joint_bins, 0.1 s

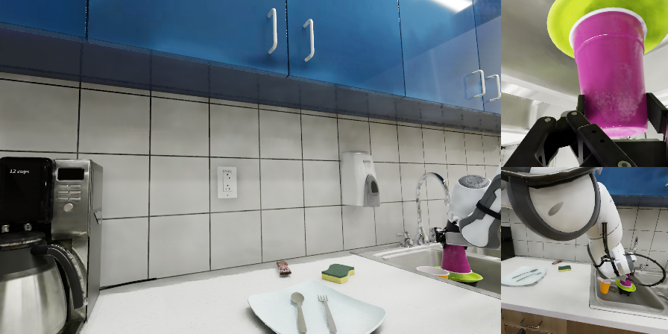R joints -54 60 9 -73 -52 176 39, 648 -603 181, 50 -49 -71, 70 72 -1, 62. Camera 14 457 417, 93 -35 8, -35 -94 -2

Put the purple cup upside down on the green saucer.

128 128 128 128 128 128 128 181
